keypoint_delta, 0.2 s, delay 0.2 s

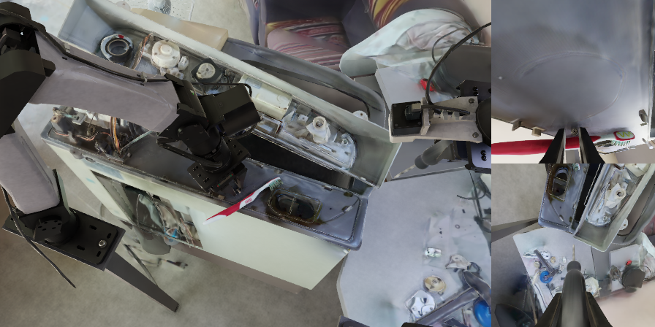R 263 441 244, -13 97 19, 5 -18 98, 23. L -20 686 295, 32 93 -17, 76 -14 64, 16. Camera 705, 0 89 45, 100 0 0

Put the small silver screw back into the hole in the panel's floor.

R500500500501496522499504477 L497493502499500500506500505
